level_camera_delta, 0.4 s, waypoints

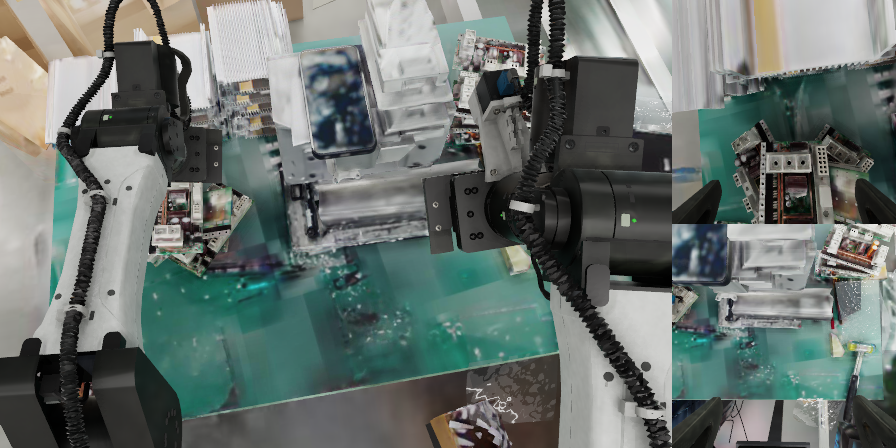R 143 484 240, -10 87 49, 99 1 17, 94. L -226 629 378, -22 87 44, 97 21 9, 94. Camera 802, 0 91 41, 100 0 0

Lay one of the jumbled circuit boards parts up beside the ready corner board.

L504509525505499504500
